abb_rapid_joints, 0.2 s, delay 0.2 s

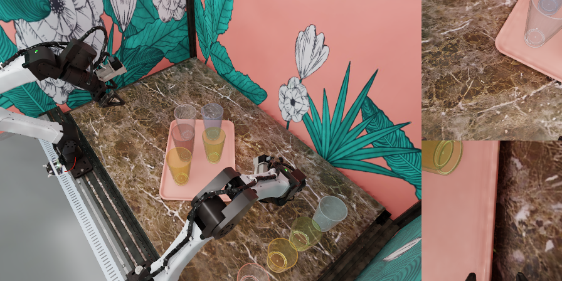R joints -2 132 96 -60 -48 -48, 416 -193 33, -4 75 -65, 67 -47 -58, 27. L joints -12 46 58 -60 -2 -1, 224 262 230, 64 -11 -76, -18 -98 -1, 91. Camera 39 -508 873, 38 50 -78, 79 -61 0
T_ROB_R: MoveAbsJ [-1.7,131.6,96.1,-60.1,-48.4,-48.0], vmax, fine, tool0;
T_ROB_R: g_MoveTo 27.5;
T_ROB_L: MoveAbsJ [-12.0,46.2,57.8,-60.3,-1.6,-0.7], vmax, fine, tool0;
T_ROB_L: g_MoveTo 90.7;

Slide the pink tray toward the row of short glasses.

T_ROB_R: MoveAbsJ [-0.9,105.5,79.5,-47.5,-38.8,-27.8], vmax, fine, tool0;
T_ROB_R: g_MoveTo 86.3;
T_ROB_L: g_MoveTo 91.6;
